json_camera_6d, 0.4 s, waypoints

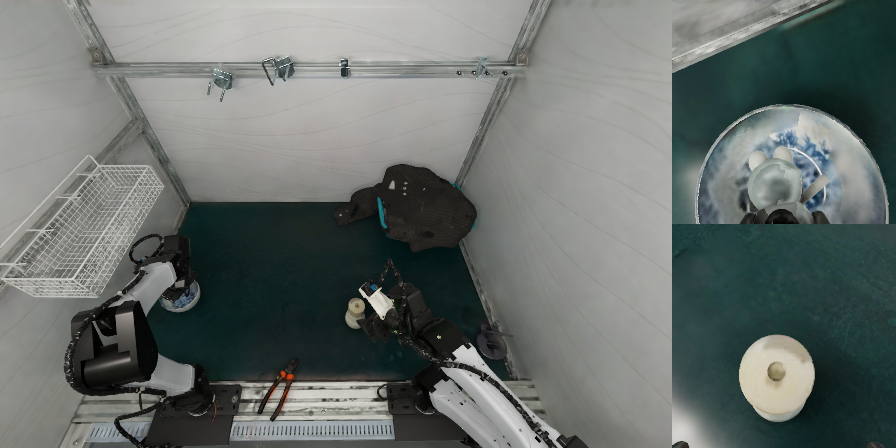R 95 245 768, -49 8 87, 71 -53 45, 79. L -502 202 864, -50 41 76, 38 -69 62, 27. Camera 883, 0 -65 -76
{"right": {"position": [0.095, 0.245, 0.768], "rotation": [-0.495, -0.844, -0.209, 0.715, -0.532, 0.455], "gripper": 0.079}, "left": {"position": [-0.502, 0.202, 0.864], "rotation": [-0.779, -0.600, -0.184, 0.381, -0.685, 0.621], "gripper": 0.027}}

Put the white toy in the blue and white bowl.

{"right": {"position": [0.096, 0.245, 0.768], "rotation": [-0.495, -0.844, -0.209, 0.715, -0.532, 0.454], "gripper": 0.079}, "left": {"position": [-0.502, 0.222, 0.895], "rotation": [-0.838, -0.518, -0.169, 0.321, -0.720, 0.615], "gripper": 0.000}}
